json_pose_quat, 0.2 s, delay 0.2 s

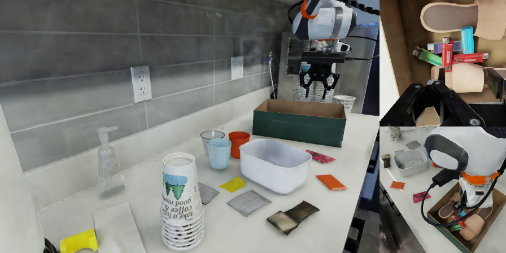R 506 -437 166, 5 -4 -100, 95 31 3, 53. Camera 84 534 373, 75 -58 -32, -62 -79 -4
{"arm": {"position": [0.506, -0.437, 0.166], "rotation": [0.030, 0.588, 0.809, -0.001], "gripper": 0.053}}

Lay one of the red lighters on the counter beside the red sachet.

{"arm": {"position": [0.497, -0.433, 0.149], "rotation": [-0.003, 0.601, 0.799, 0.003]}}
